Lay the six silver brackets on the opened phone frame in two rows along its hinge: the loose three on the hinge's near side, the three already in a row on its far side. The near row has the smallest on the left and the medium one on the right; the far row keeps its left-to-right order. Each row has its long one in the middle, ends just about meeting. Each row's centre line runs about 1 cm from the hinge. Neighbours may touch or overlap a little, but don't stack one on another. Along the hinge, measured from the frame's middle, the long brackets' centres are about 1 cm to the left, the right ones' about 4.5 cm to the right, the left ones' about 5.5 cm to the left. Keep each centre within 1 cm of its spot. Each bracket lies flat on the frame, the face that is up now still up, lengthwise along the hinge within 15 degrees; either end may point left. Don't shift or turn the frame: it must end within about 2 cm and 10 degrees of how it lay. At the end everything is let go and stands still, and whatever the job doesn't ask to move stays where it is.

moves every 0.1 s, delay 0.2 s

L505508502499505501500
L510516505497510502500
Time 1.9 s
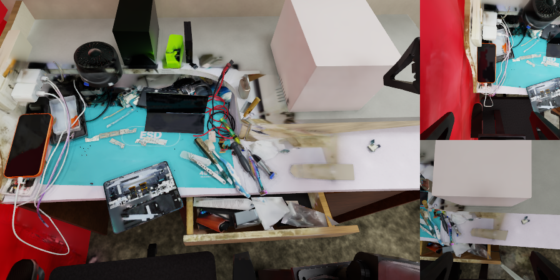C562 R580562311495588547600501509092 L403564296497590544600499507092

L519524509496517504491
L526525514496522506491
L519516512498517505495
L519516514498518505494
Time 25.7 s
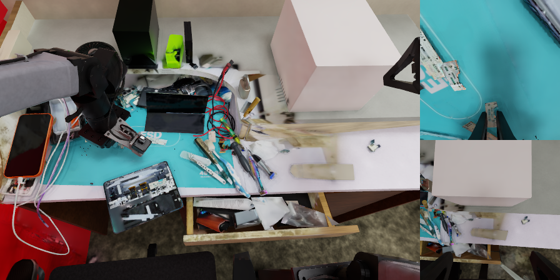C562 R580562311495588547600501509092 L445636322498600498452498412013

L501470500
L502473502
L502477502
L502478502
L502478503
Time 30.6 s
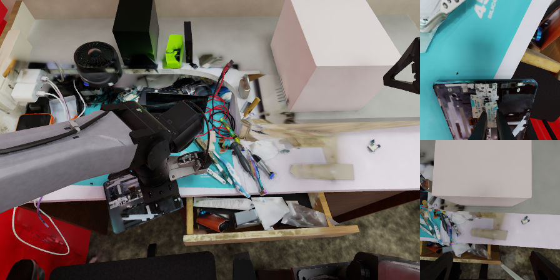C562 R580562311495588547600501509092 L476631290498600499535500406013

L501508496
L501507497
L502504499
L501503500
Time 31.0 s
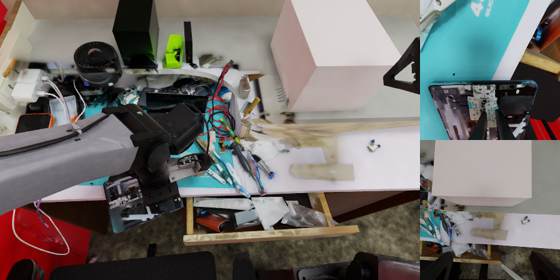C562 R580562311495588547600501509092 L476632289499600499535499406013

L500502500
L499502499
L499502499
L499502499
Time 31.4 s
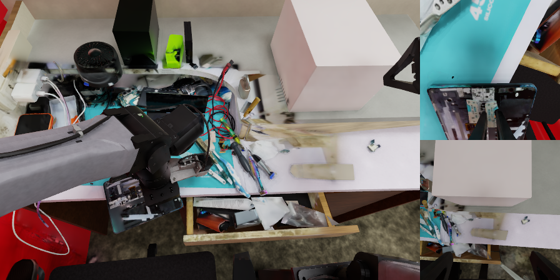C562 R580562311495588547600501509092 L477632289500600499535499406013

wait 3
L499501499500500501514
L499501499500500501506
hold
hold
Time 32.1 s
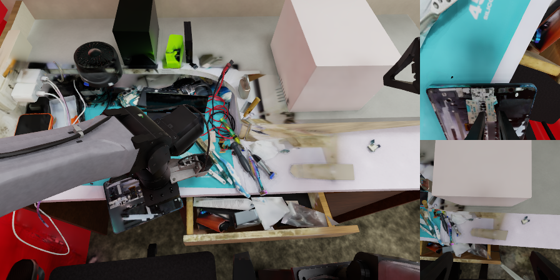C562 R580562311495588547600501509092 L477633289500600499535499406020

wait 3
L496491503
L494482506
L484478516499502503500
L477474526499503504500
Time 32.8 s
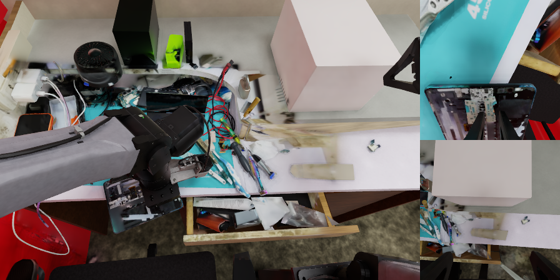C562 R580562311495588547600501509092 L477633289499600499535499406019

L475476529499504504500
L470483528498506506508
L466488526497508508508
L467489526497508508505
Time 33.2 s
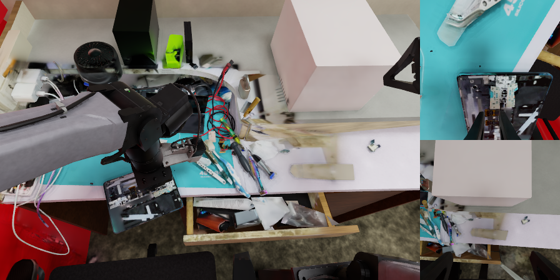C562 R580562311495588547600501509092 L472627296498600498536499407020

L465489529498508508500
L465490530497509508500
L467491527497508507500
L464492528497508507508
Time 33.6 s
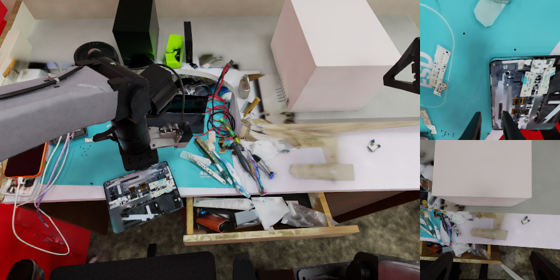C562 R580562311495588547600501509092 L464627305493600496533499406027

L463493528497509508508
L465493527497509508500
L467495526497508507500
L469495521497507506500
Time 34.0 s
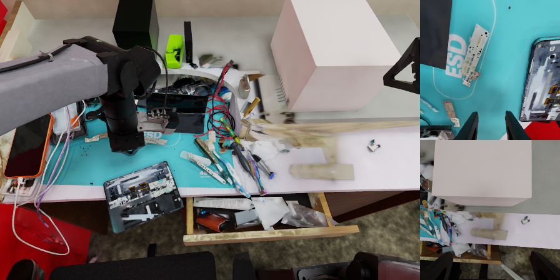C562 R580562311495588547600501509092 L455627316488599495529499404034

L471495518497507506500
L474495515497506505500
L481494510497505505500
L484496508498504504500
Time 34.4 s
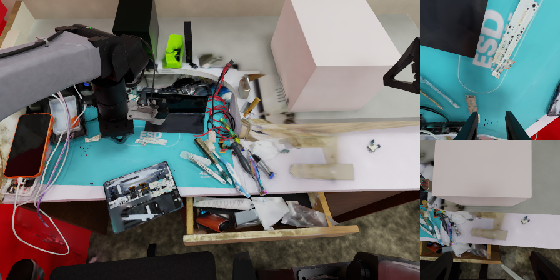C562 R580562311495588547600501509092 L448628323484599495526499403034

L485498506498504503500
L485499505498503502500
L485500507499502502500
L487499508499502502500
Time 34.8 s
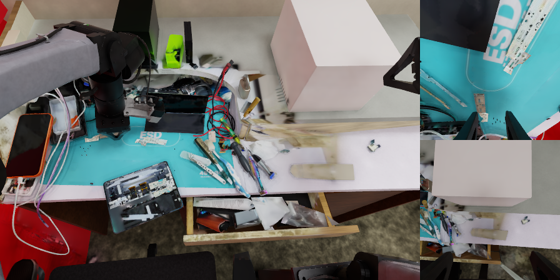C562 R580562311495588547600501509092 L445629326482598494524499403034

L489499509
L489499511
L490497509
L491496508
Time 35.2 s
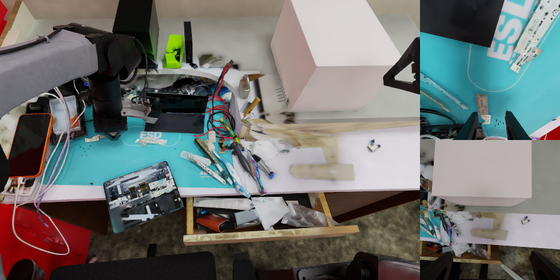C562 R580562311495588547600501509092 L443631327481598492524497403034

L493494507
L493494507
L493494507
L493494507
L494495505
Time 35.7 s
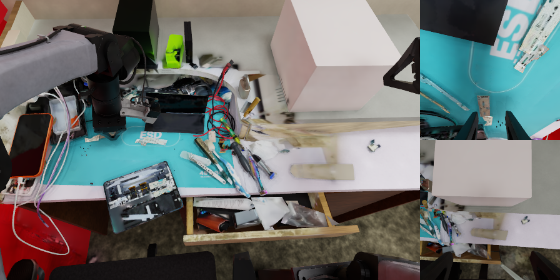C562 R580562311495588547600501509092 L443631327481598492524496403034

L496497501
L498499498
L499500497
L499500497
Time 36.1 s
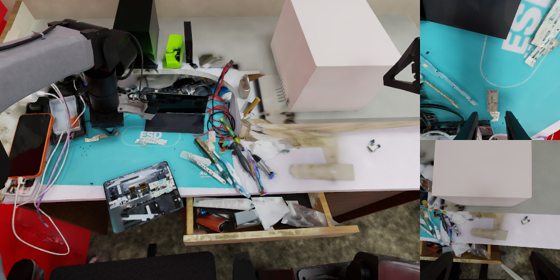C562 R580562311495588547600501509092 L441630329481598495522499403034

L500500498
L500499498
hold
hold
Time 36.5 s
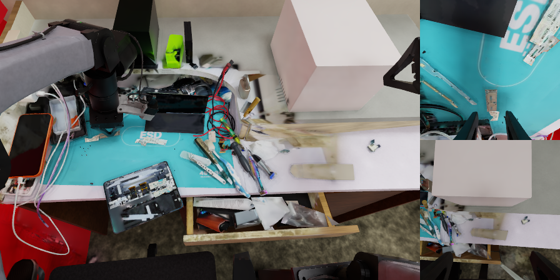C562 R580562311495588547600501509092 L441630329480598494522498402034

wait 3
L501502500
L501505499
L501508499
L501511499
L501513499
L501516499
L501517500
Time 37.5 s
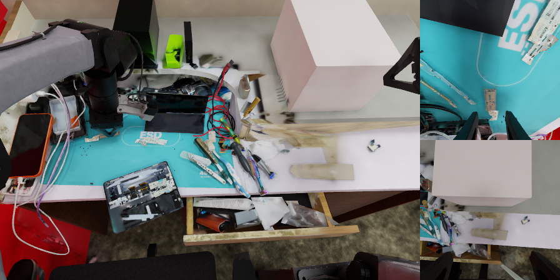C562 R580562311495588547600501509092 L441630329480598493522497402034

L501517501
L501516501
L501515501
L501513501
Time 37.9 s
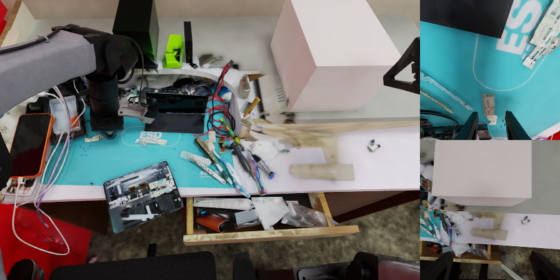C562 R580562311495588547600501509092 L441632328480598492522497402034

L501511501
L501510501
L501510501
L501510500501500500495
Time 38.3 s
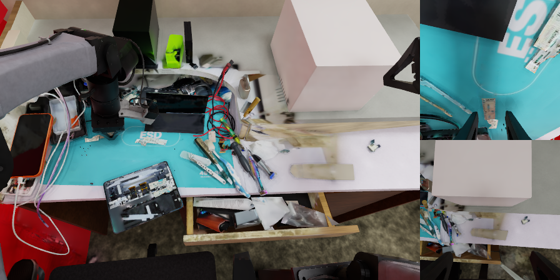C562 R580562311495588547600501509092 L441633328480598493522497402034

L501508500501500500495
L501505501501500500495
L502501502501500500495
L502501502501500500495
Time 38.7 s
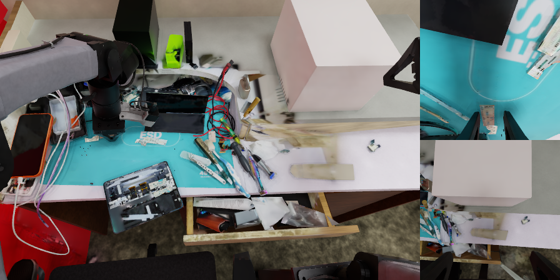C562 R580562311495588547600501509092 L441635328480598493522497402029

L501501501501500499495
L501501501501500499495
L501501501501500499495
L502501502501500499495
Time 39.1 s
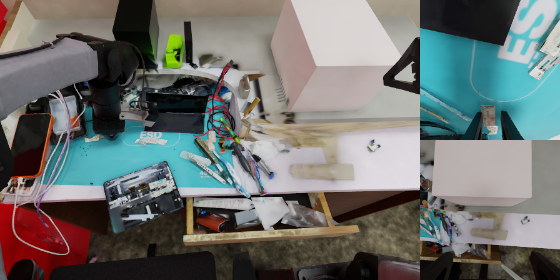C562 R580562311495588547600501509092 L441636328479598493522497402023

L502501502501500499495
L502501502501500499495
L502501503501500499495
L502501503501500499495
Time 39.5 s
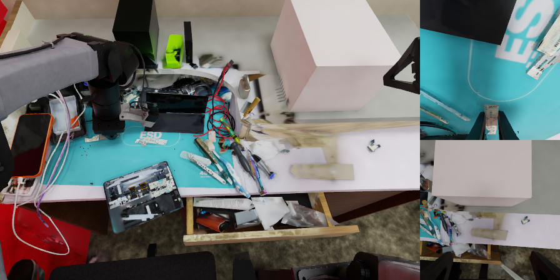C562 R580562311495588547600501509092 L441636328479598492522497402016

L502501503502500499495
L502501503502500499495
L502494503501500499509
L502487503
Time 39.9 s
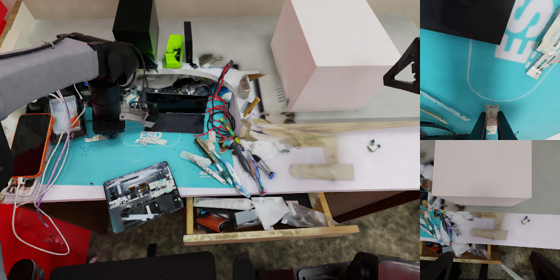C562 R580562311495588547600501509092 L441636328479598492522497402014

L502478503
L502470503
L501472501
L499477496
